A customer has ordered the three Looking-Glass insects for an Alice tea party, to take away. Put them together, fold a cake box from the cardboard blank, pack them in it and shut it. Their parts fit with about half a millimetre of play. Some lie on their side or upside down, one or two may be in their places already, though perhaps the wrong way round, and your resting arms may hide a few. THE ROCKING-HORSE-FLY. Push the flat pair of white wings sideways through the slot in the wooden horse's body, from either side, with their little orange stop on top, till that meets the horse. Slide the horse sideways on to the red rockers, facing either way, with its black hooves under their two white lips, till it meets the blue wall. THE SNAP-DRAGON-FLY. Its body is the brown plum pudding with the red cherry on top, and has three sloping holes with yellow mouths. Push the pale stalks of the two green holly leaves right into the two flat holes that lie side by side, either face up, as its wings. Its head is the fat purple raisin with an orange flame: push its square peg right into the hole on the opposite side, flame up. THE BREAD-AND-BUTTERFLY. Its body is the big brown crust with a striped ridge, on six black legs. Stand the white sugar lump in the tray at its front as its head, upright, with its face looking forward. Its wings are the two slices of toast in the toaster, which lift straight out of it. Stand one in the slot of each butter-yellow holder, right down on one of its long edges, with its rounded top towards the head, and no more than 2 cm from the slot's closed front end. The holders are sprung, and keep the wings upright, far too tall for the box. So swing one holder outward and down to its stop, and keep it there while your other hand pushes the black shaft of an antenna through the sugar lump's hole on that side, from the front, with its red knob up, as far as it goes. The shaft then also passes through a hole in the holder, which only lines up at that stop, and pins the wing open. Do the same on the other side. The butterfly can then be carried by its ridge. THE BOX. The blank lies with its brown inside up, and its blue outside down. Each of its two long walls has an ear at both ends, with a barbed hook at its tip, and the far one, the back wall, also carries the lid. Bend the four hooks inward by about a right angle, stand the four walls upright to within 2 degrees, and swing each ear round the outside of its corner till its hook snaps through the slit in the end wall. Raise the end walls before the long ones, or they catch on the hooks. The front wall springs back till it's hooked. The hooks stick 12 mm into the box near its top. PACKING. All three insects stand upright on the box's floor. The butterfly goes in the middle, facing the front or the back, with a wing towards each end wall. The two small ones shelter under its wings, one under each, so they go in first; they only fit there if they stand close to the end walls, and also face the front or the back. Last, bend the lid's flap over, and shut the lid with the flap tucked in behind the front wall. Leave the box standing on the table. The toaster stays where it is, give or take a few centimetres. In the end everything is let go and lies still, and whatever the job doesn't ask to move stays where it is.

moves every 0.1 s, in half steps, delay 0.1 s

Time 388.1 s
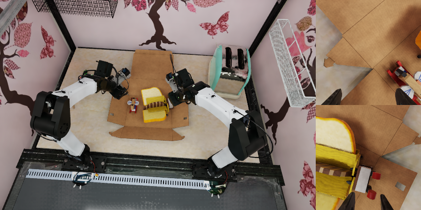C560 R520702373475586544584497554033 L453712391536583542570505429069

R474490502500458504500 L448468534498470494500
R474498500498456502500 L442474534496468496500
R474504496494452500500 L438484533492468497500
R478504498494458500500 L446488530492472497500
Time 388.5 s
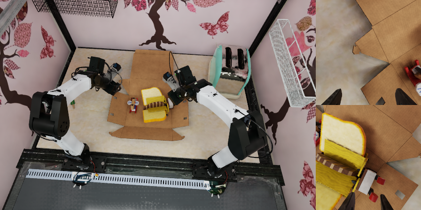C560 R518700374466585540573497569033 L442710395529585544581503441069

R478502496494456500500 L440492533490468497500
R477502492494452500500 L436494531490466499500
R477504494494456500500 L446492530492470499500
R477506492494454502500 L438492531492468499500
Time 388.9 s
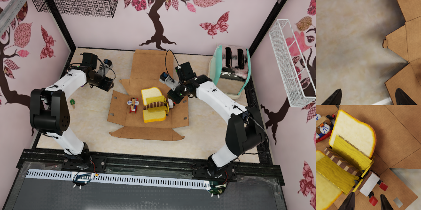C560 R516699374460586533558496581033 L431710399521588543590500456069

R477506490492452503500 L434492531490466497500
R479506492492458503500 L442492530492470497500
R479504492492456503500 L438494531490468499500
R479504486492452503500 L436496529490466499500
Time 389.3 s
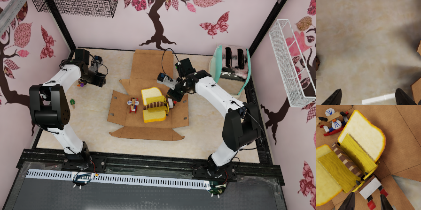C560 R514698374456586525542495591033 L420710403513591540596499472069

R481506487492458503500 L444494528492470499500
R481506485490456503500 L436496529490466499500
R481506483490452503500 L432496529488464499500
R481506485490458503500 L442494526490468499500
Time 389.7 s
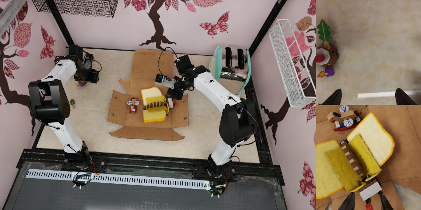C560 R512697374453587516524495597033 L409711406506593536599498488069

R483506483488456503500 L436498525490466499500
R485506481488454503500 L431498521488464499500
R485506483488460503500 L442498524490468499500
R482516479486460503500 L444510522490470499500
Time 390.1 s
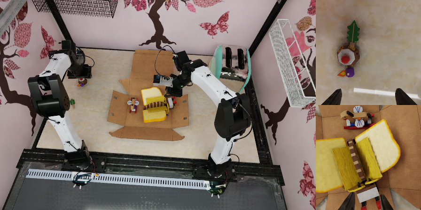C560 R510696375452587507504494600033 L398711410500595531600499505069

R480524475486460503500 L453520518490474499500
R478526478486464505500 L463520519492478499500
R478534478486474505500 L475526518496484498500
R478536480486484505500 L489524515500490500500
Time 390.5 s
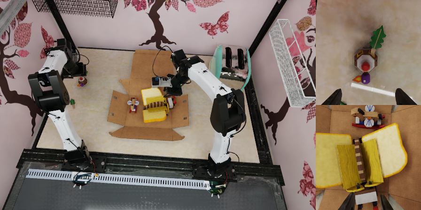C560 R508698374453588498488495599033 L390714413496597525599500517069

R475536482488488507500 L497522516502494500500
R475532482488490507500 L499516518
R477536482486492505500 L499522518
R479538482486494505500 L501524516
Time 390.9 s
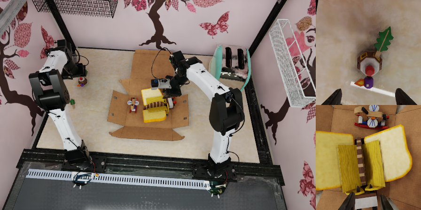C560 R507700374452588497484495599033 L389717413495597523598500520069

R479540482486494505500 L501526516
R478542480486496505500 L501526516
R477540482486496505500 L501528516
R477538482486496505500 L501526516
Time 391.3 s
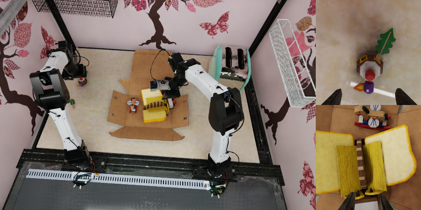C560 R506703374452588497483495598033 L389719414495597524598500520069

R481532483486498505500 L503520514
R485528483484498505500 L503514514
R487526483484498503500 L503510512
R487524483484498503500 L503510510
